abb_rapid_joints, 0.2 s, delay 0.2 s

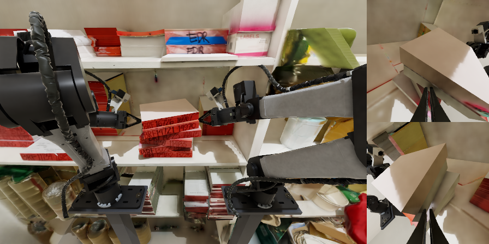R joints 9 52 24 -7 -45 -1, 236 -70 165, 45 79 -41, 70 -60 -39, 7. L joints 32 65 34 -48 68 55, 232 191 161, 55 -75 -36, -65 -66 37, 6. Camera -249 2 430, 87 0 -49, 1 -100 0
T_ROB_R: MoveAbsJ [9.1,52.0,23.9,-7.0,-45.4,-1.0], vmax, fine, tool0;
T_ROB_R: g_MoveTo 7.5;
T_ROB_L: MoveAbsJ [32.3,65.5,34.2,-48.3,68.4,55.2], vmax, fine, tool0;
T_ROB_L: g_MoveTo 6.1;

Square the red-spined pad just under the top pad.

T_ROB_R: MoveAbsJ [9.8,50.2,22.2,-8.7,-48.8,-1.4], vmax, fine, tool0;
T_ROB_R: g_MoveTo 8.4;
T_ROB_L: MoveAbsJ [27.9,67.8,33.5,-41.3,71.6,51.2], vmax, fine, tool0;
T_ROB_L: g_MoveTo 7.2;
